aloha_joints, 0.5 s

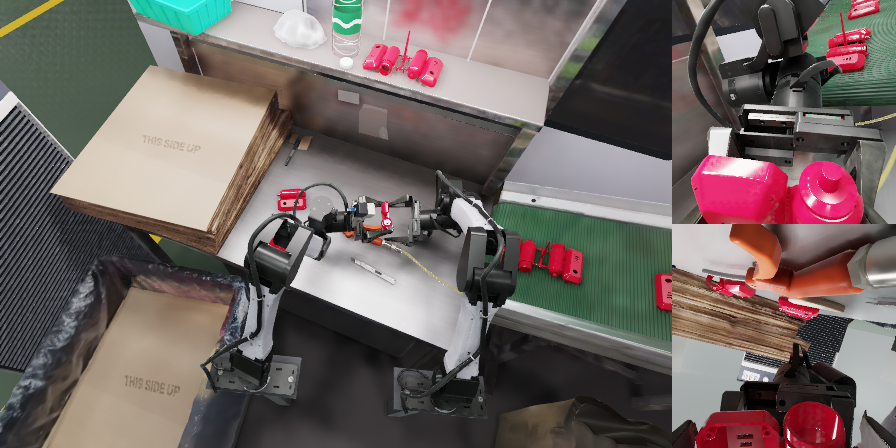R joints -1 127 92 -54 -70 75, 420 -78 109, 3 94 -34, -96 -8 -28, 91. L joints -19 126 59 71 62 11, 410 -64 145, 17 -99 4, -95 -17 -26, 73. Camera -106 35 962, 51 4 -86, 9 -100 2
[-0.324, 2.196, 1.033, 1.242, 1.084, 0.195, 0.79, -0.013, 2.212, 1.602, -0.938, -1.215, 1.301, 0.99]

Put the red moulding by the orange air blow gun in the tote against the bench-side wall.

[-0.324, 2.191, 1.022, 1.239, 1.082, 0.195, 0.65, -0.023, 2.229, 1.636, -1.006, -1.215, 1.247, 1.00]
